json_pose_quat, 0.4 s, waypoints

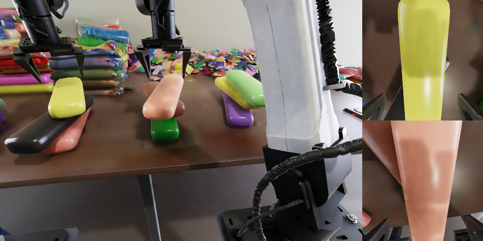R 345 -44 155, 1 0 -100, -21 -98 0, 94. L 373 247 155, 19 9 -98, 42 -91 0, 94. Camera -103 -40 265, 86 -8 -51, -10 -99 -1
{"right": {"position": [0.345, -0.044, 0.155], "rotation": [0.001, -0.994, 0.105, -0.003], "gripper": 0.094}, "left": {"position": [0.373, 0.247, 0.155], "rotation": [0.024, -0.971, -0.213, -0.104], "gripper": 0.094}}

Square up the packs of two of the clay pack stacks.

{"right": {"position": [0.341, -0.044, 0.102], "rotation": [-0.003, -0.994, 0.108, 0.007]}, "left": {"position": [0.371, 0.246, 0.103], "rotation": [0.024, -0.972, -0.212, -0.102]}}
